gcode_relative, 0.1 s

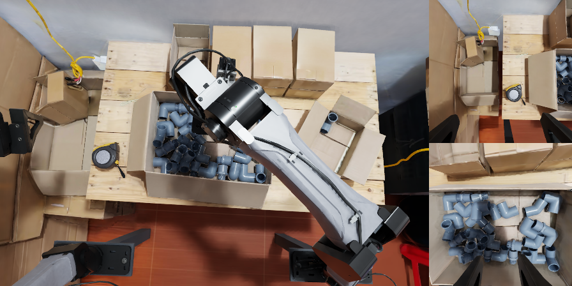R 331 -5 175, 28 6 -96, -7 -99 -8, 41. L 280 352 301, 50 0 -86, 0 -100 0, 92. Camera 154 -2 753, 21 0 -98, 3 -100 0

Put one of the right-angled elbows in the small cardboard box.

T1 G91 G1 X2.1 Y6.5 Z-3.5 A0.0 B0.0 C0.0 S39.5
